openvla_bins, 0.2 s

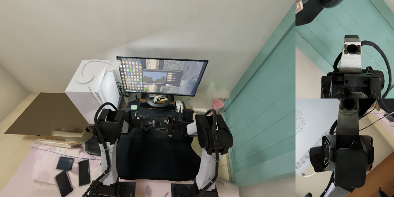R 66 157 825, -97 -3 25, 0 99 11, 65. L 33 159 865, 98 -1 22, 1 -100 -8, 36. Camera 930, -1 -63 -78

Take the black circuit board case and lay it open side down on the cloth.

123 128 129 129 127 128 184 128 128 128 128 128 128 86
